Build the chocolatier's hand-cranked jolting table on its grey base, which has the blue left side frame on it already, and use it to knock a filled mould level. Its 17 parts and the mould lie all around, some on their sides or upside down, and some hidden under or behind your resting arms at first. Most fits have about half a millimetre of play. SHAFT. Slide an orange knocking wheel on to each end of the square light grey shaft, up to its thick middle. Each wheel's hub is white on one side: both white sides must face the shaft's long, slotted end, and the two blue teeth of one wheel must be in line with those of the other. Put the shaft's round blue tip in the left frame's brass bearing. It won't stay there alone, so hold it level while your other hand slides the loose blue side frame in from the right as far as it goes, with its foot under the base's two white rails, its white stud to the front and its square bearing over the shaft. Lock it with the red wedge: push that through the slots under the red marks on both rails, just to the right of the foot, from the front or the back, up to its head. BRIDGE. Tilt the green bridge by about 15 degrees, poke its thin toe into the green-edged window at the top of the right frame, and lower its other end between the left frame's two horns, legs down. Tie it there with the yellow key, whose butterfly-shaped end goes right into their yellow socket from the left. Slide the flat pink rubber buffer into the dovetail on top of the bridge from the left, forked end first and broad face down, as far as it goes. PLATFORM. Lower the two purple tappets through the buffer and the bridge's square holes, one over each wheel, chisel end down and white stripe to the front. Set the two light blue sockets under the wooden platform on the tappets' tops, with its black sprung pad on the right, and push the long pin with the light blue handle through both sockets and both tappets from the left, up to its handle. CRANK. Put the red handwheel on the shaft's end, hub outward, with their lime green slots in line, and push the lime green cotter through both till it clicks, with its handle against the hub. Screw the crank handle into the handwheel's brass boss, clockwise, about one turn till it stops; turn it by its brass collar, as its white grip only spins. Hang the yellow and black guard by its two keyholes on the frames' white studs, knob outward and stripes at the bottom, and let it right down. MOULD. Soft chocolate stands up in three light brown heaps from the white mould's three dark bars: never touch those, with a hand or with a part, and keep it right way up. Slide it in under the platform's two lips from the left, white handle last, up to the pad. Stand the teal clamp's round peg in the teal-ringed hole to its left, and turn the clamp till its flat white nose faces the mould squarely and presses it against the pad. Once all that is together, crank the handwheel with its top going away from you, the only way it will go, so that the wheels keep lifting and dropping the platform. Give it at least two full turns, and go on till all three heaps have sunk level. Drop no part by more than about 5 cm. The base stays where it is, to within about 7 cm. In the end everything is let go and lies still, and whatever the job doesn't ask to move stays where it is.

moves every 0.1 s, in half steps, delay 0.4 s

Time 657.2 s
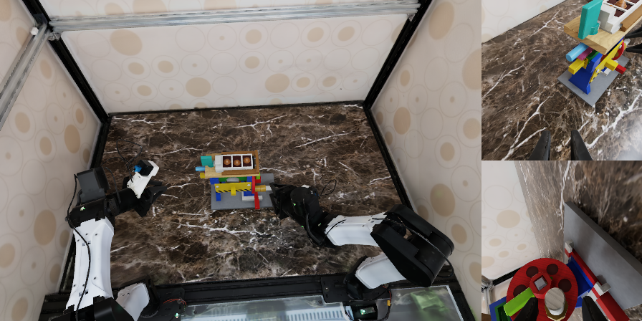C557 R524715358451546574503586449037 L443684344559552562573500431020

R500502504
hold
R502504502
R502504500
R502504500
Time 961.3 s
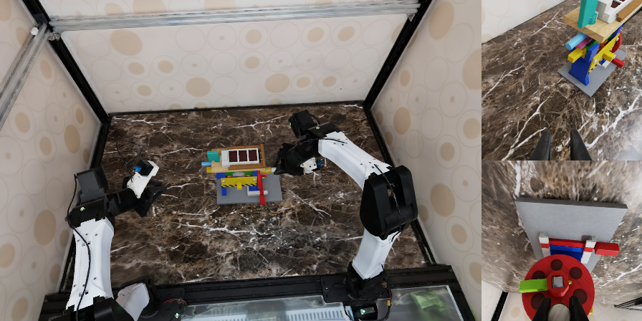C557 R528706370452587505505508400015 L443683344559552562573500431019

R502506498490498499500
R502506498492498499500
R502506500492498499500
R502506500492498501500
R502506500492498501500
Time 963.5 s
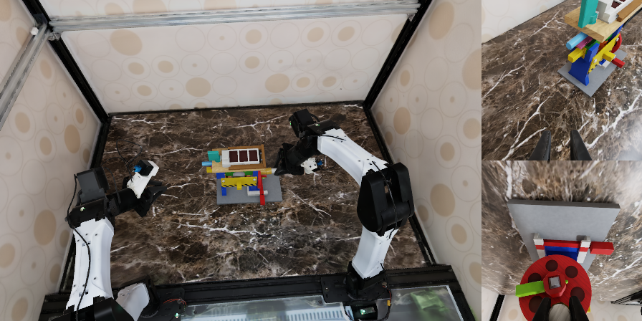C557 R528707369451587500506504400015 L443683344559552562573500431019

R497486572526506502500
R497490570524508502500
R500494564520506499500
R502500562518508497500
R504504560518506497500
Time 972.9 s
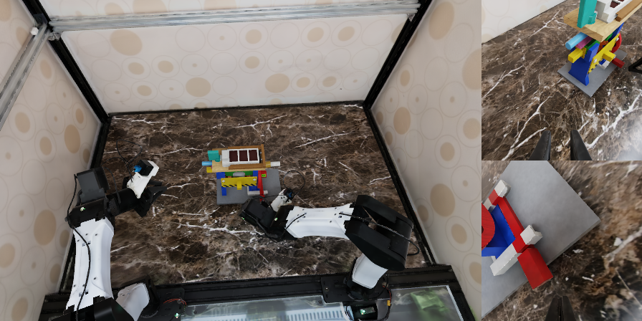C557 R520730344497580559575542448000 L443683344559552562573500431019

R495484512512502503500
R495484510512502503500
R497486510510502503500
R497486508510502503500
R498490504506502500500
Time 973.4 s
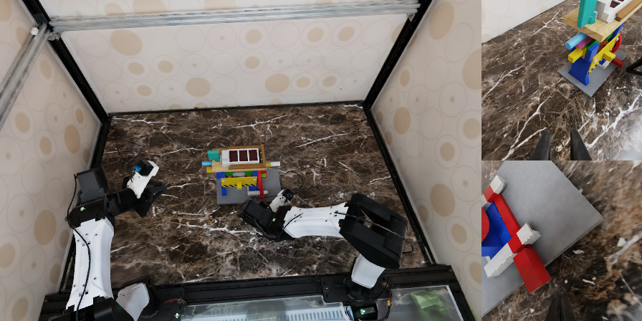C557 R519731344497580560575541449000 L443683344559552562573500431019

R500494500
R500496498
hold
hold
hold
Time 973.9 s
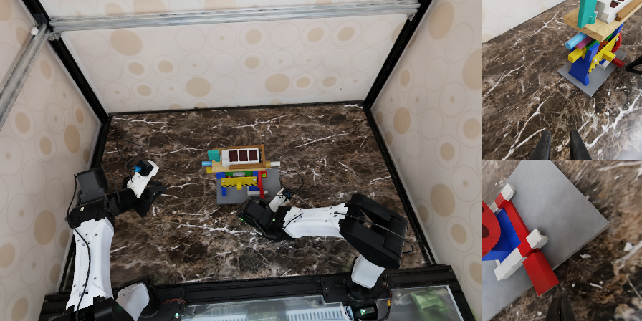C557 R519730346497577563574544450000 L443683344559552562573500431019

R498496504
R495494510500500502500
R495494510
R495496510
R495498512
R495498514
R497500514
R497502514
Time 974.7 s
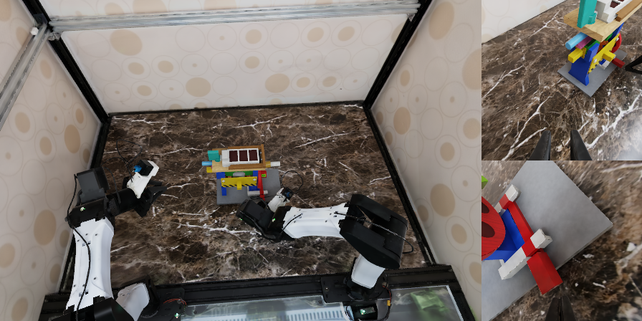C557 R518729346497577564574545450000 L443683344559552562573500431019

R497502514
R497500516
R497500518502500502500
R499498520504502502500
R498496522506502502500
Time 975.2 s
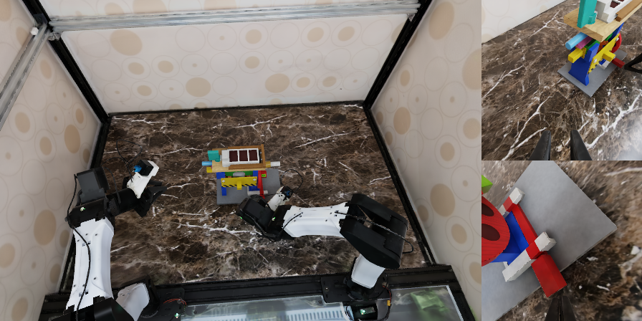C557 R518728347497577564574545450000 L443683344559552562573500431019

R501498518
R501500516
R502506506500500498500
R502510500496498498500
R502512494494498498500
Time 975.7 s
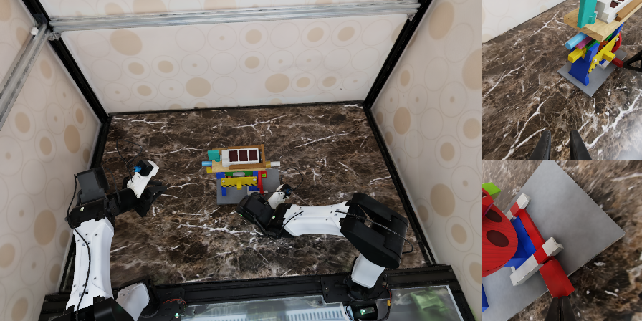C557 R517727349496575566573548451000 L443683344559552562573500431019

R503516488492496495500
R503516488492496495500
R505516484492496497500
R503514480492498497500
R504514478492498497500
R505514480492498497500
R507512486494498498500
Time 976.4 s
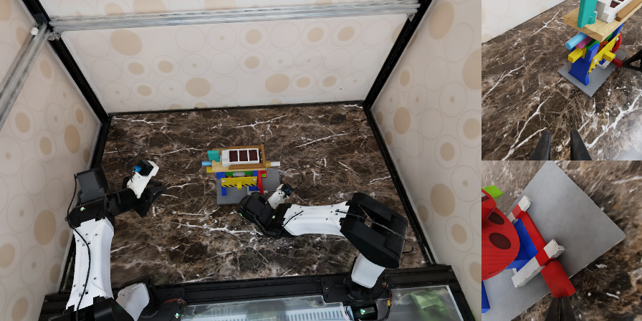C557 R518727349496575566573547451000 L443683344559552562573500431019

R507512490494500500500
R507512490494500500500
R507512490
R507510492
R504508494
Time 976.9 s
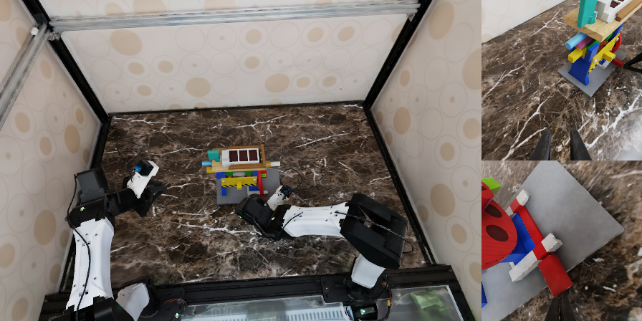C557 R517728348496576565574546451000 L443683344559552562573500431019

R502504496
hold
hold
hold
hold
hold
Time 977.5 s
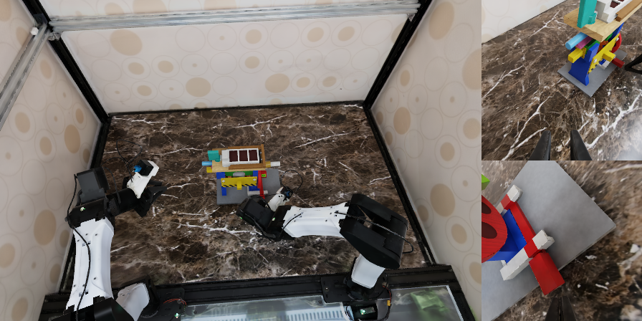C557 R518729346496577563574545450000 L443683344559552562573500431019

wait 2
R500500504
R499500508
R499500510
R499500510
R499498516
R499496520504502500500
R497494520
R492492522508500501500
R492488526510502503500
R492486528512502503500
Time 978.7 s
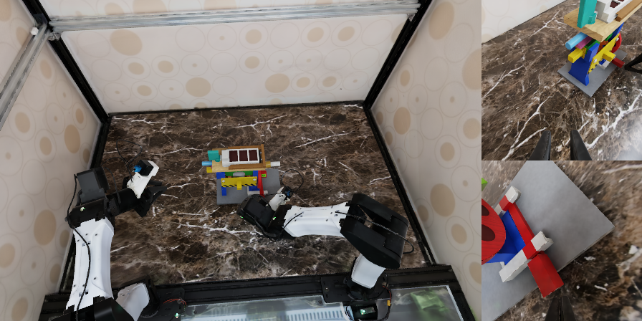C557 R519729347496578563574545449000 L443683344559552562573500431019

R492484530512504503500
R492482530514504501500
R494484528512504501500
R492484530514504501500
R492482530514504501500
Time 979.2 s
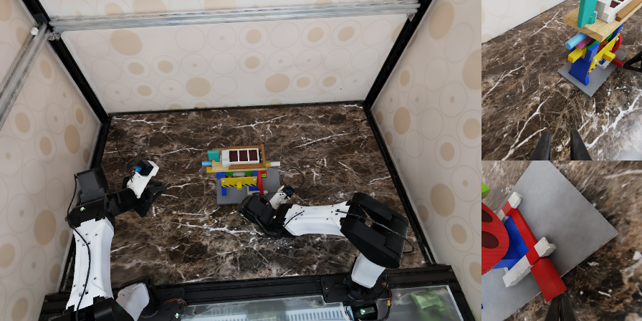C557 R518728349496576564572547449000 L443683344559552562573500431019

R492484528512504501500
R492486524510502501500
R492488522508502501500
R492490522508502501500
R493490520508502499500
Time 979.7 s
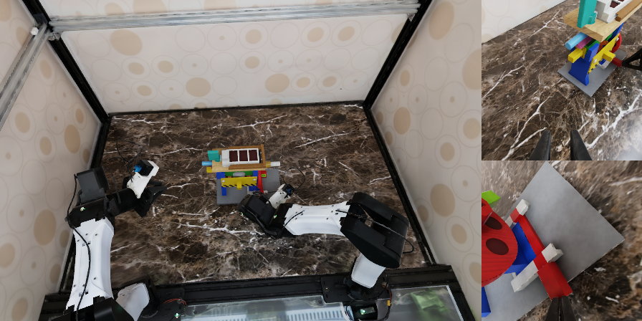C557 R518727350496574567571549450000 L443683344559552562573500431019

R493490520508502499500
R493492518508502499500
R497500510
R502504504
R502504500
hold
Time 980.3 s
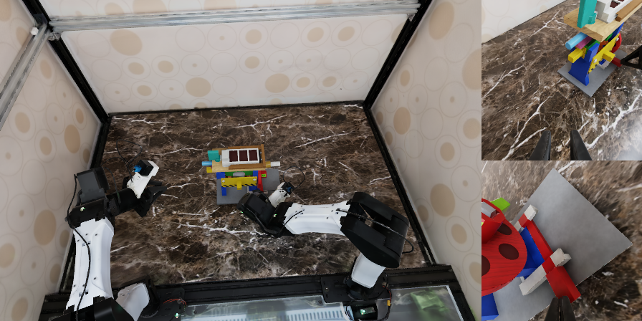C557 R517725353496572569570552451000 L443683344559552562573500431019

hold
hold
R505496490492502505507
R511490481487504509507
R520478473477510516508
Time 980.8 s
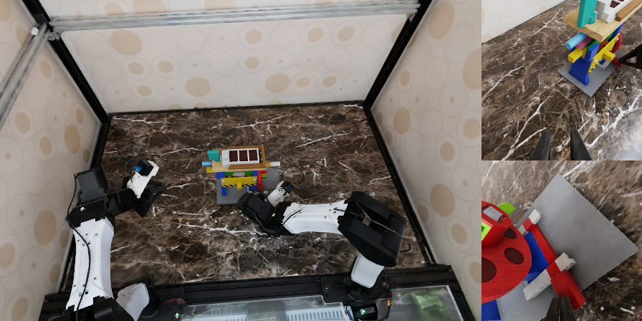C557 R517725353497571570571551451000 L443683344559552562573500431019

R527466464470512524505
R535456464464516530509
R541452465458518531507
R544454469454520533510
R546456471452518533506
R546458477450516533509
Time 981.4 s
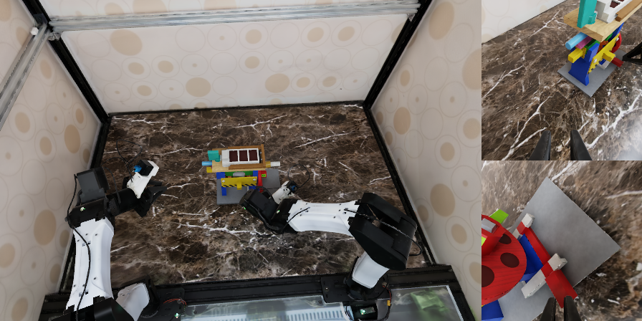C557 R521721351495577564564552443009 L443683344559552562573500431019

R541458481450514533507
R535458488449514535510
R531458490449512535506
R524458496449512537509
R518462499449512537507
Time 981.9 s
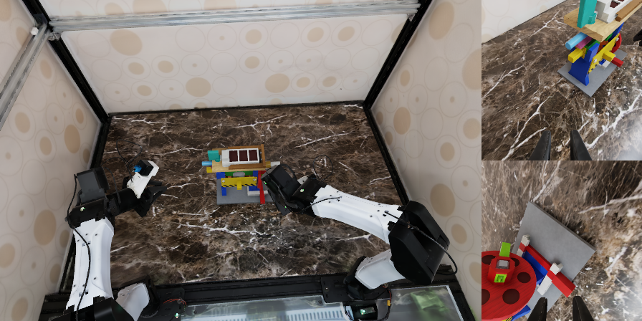C557 R531711353488588547543547423025 L443683344559552562573500431019

R510474505447510534500
R504482506445508534500
R493486512445508536500
R485486515447510538500
R473492512451510539500
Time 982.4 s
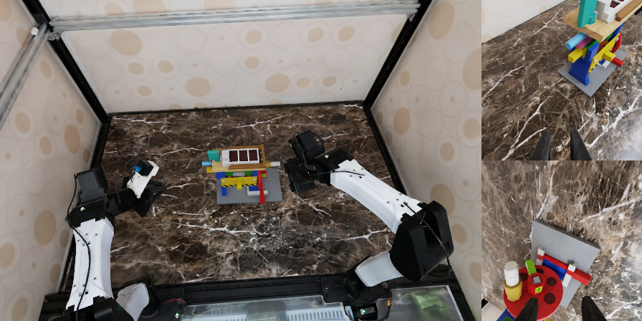C557 R539701362475592529522535409037 L443683344559552562573500431019

R468494506455508535500
R468494492464506528500
R469494488470504522500
R471496488477504516500
R474496494481504513500
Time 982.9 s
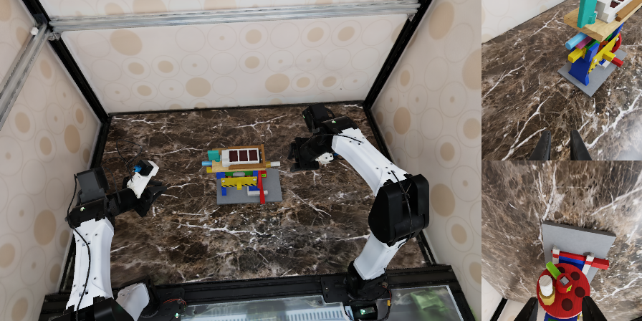C557 R539700373460591511509515402037 L443683344559552562573500431019

R478498492483502511500
R479498490485502509500
R479500490487502509500
R477500490487502509500
R474500492487502509500
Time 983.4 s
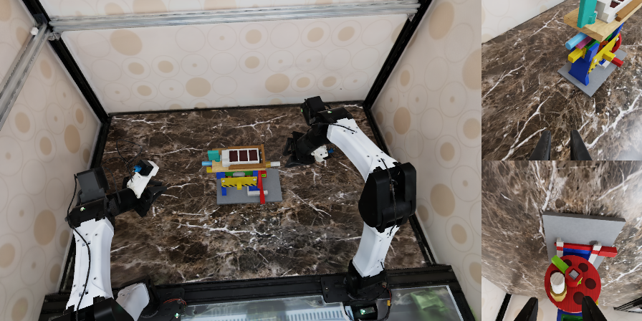C557 R535700377455589504507508401037 L443683344559552562573500431019

R477498490489502509500
R481496485489500507500
R483494481489500507500
R483494481489500507500
R483496481489500507500
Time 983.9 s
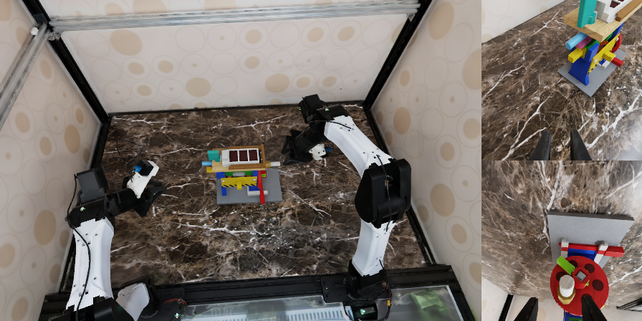C557 R535701379455589504506508400037 L443683344559552562573500431019

R483496481487500507500
R485498481489500507500
R487498485492500505500
R493500487494500504500
R498500494
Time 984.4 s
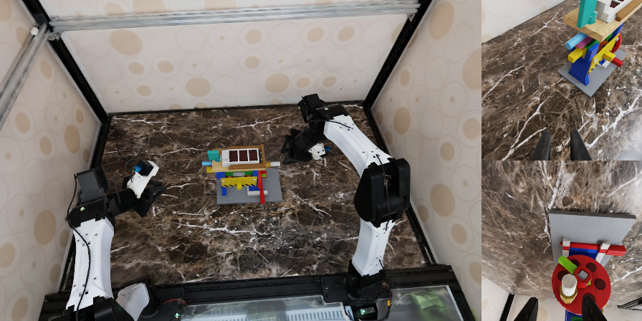C557 R534701378454589503505506400037 L443683344559552562573500431019

hold
hold
hold
hold
hold
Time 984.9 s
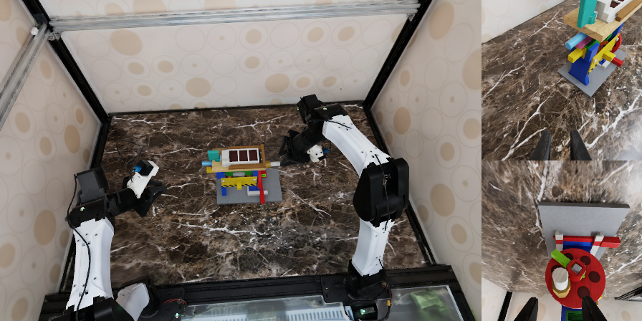C557 R532700376452588500505502400037 L443683344559552562573500431019

R494516502
R488526501
R486530499
R484532501
R486528503
R488526505
R490522505
R492522503
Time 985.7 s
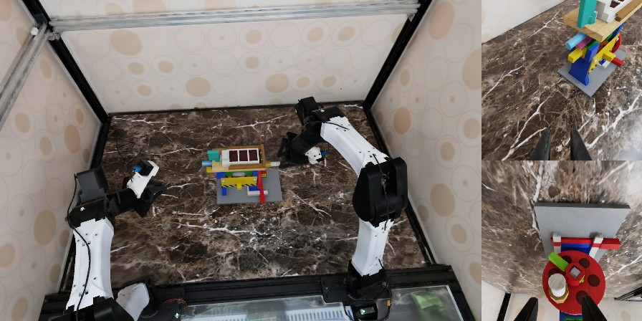C557 R531703376452588498506501400037 L443683344559552562573500431019

R492524503
R492522501
R494520504
R494518504
R498514504
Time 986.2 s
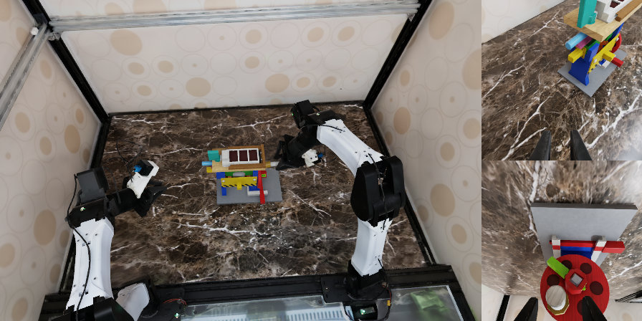C557 R529706376451587499505502400037 L443683344559552562573500431019

R498512502
R498512500
R500510500
R500512500
R500508500
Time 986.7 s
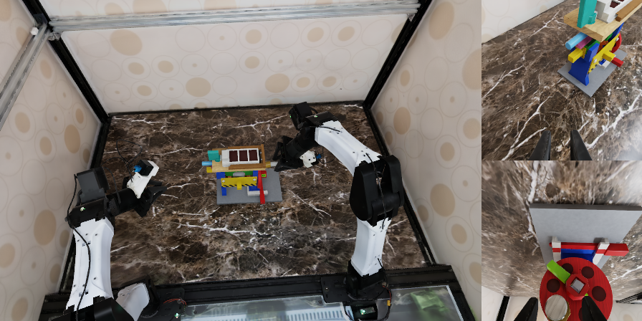C557 R528707376451587499505502400037 L443683344559552562573500431019

R502506502502500498495
R502502502502500498495
R502500502502500498495
R500500500500500498495
R500498498500500500495
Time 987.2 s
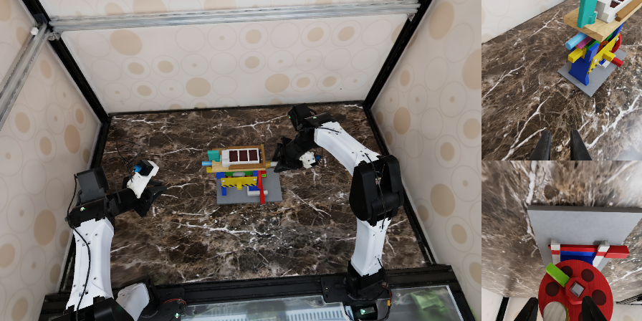C557 R528709376452588499505502400035 L443683344559552562573500431019

R500498498500500500495
R500498500500500500495
R500498500500500500495
R500498500500500500495
R500498500500500500495
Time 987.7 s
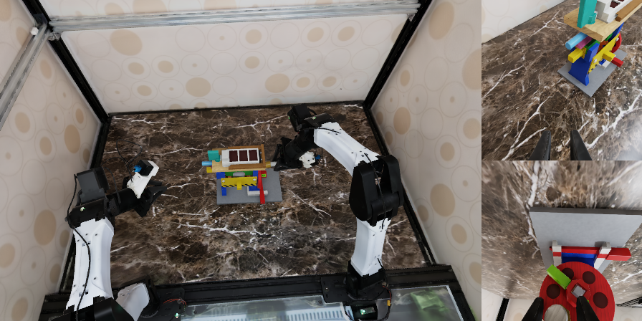C557 R528709376452588500505502400026 L443683344559552562573500431019

R500498502500500500495
R500498502500500500495
R500498502500500500495
R500498502500500500495
R500498502500500500495
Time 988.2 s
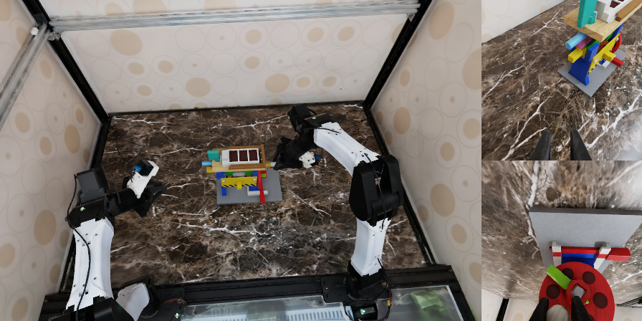C557 R528709376452588500505502400016 L443683344559552562573500431019

R500498502500500500495
R500498502500500500508
hold
hold
hold
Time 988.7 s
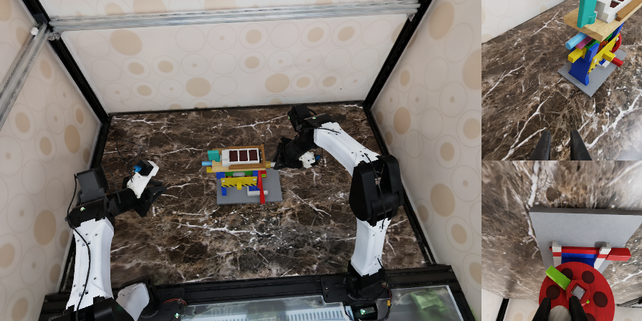C557 R528709376452588500505502400015 L443683344559552562573500431019

hold
R500500506504500500500
R501500510
R503506520508502499500
R506510528510502497500
R510520533510504495500
R511528537511504493500
R510532529507502492500
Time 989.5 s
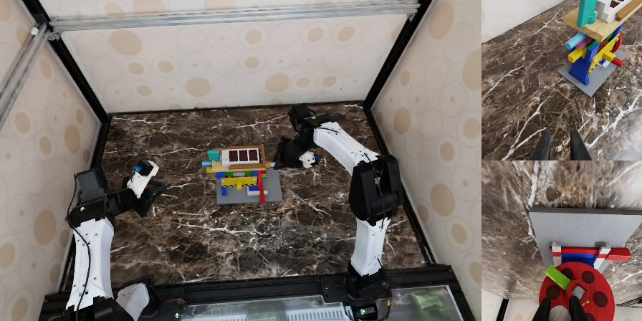C557 R528709376453588500505502400015 L443683344559552562573500431019

R510536525505502492500
R513538517501502492500
R513540509499502492500
R514546505495502492500
R514552501493500491500
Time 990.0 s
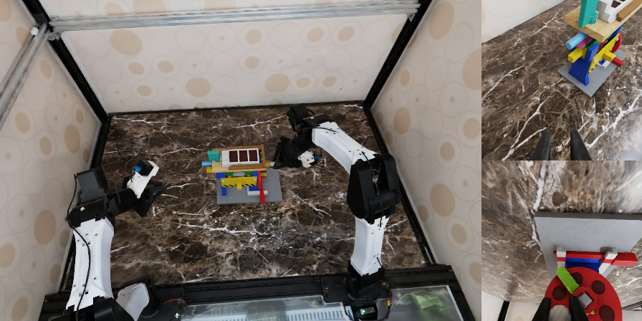C557 R528712378454589500505503400015 L443683344559552562573500431019

R514550495492500493500
R513546487490500493500
R511540483490500495500
R511542481490498495500
R510544479490498497500
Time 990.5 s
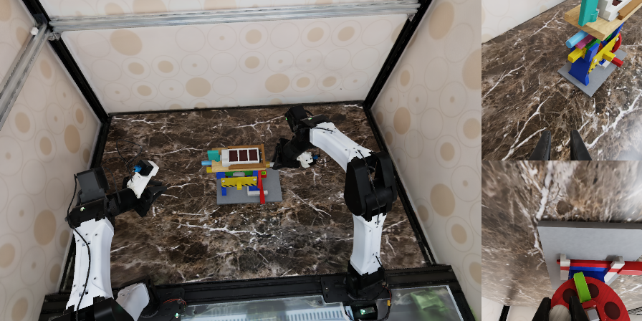C557 R528715380455589499505502400015 L443683344559552562573500431019

R508542476490498499500
R513548463484498495500
R518554449478498492500
R516554443476498492500
R518556439474498492500
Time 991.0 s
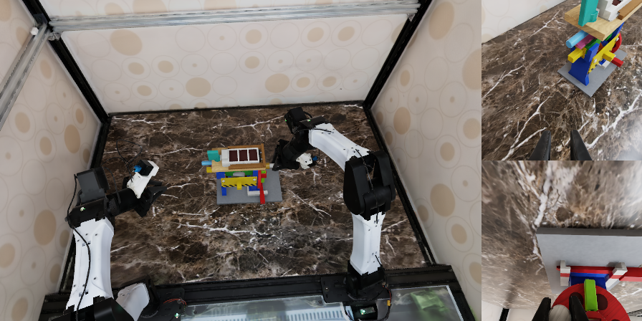C557 R528718379455589499505501400015 L443683344559552562573500431019

R518550437474498492500
R519548431472498492500
R519544429474496492500
R517540429474496492500
R517534431476496492500
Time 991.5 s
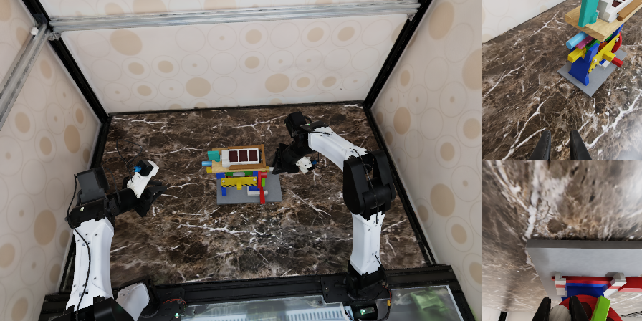C557 R528722378454589498505500400015 L443683344559552562573500431019

R516524445482498493500
R513518453488498495500
R511512461494498498500
R508506470498498498500
R506502478500498498500
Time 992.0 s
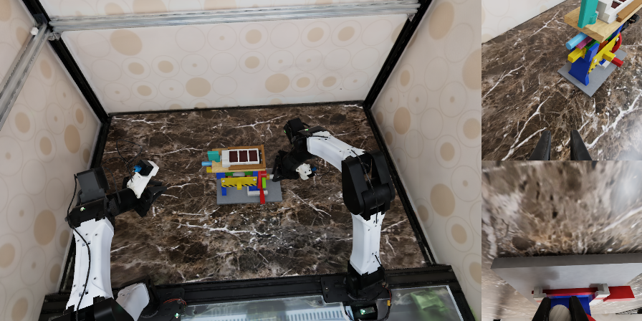C557 R528725372454588491506493400015 L443683344559552562573500431019

R505500484502500498500
R505500484
R503496488504500500500
R502494494506500500500
R502492498508500501500
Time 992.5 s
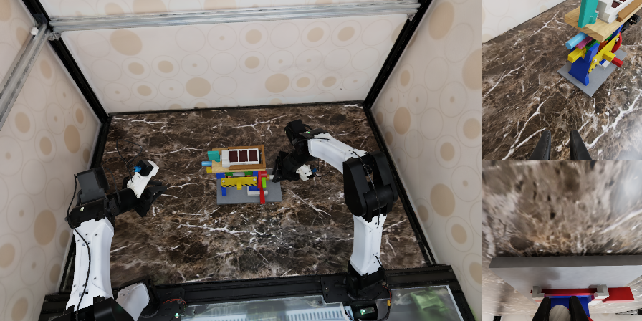C557 R528725372453588494506496400015 L443683344559552562573500431019

R500490502510500501500
R500488504510500501500
R500488502508500501500
R502490500506500500500
R500490500506500500500
